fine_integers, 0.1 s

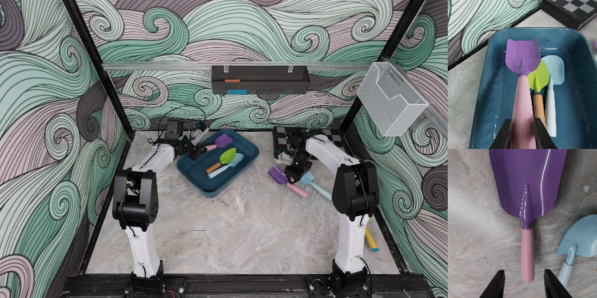R 385 -226 80, -4 -3 -100, 67 -74 -1, 44. L 502 160 147, 52 -54 -66, -72 -70 1, 25. Camera -127 75 884, 65 -1 -76, -1 -100 0
38464,-22622,8033,29215,11220,-806,4397,50182,16006,14673,23940,-10027,10728,2455

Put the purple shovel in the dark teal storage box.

38372,-22705,7813,29229,11242,-925,4414,50120,16022,14632,23896,-10033,10756,0
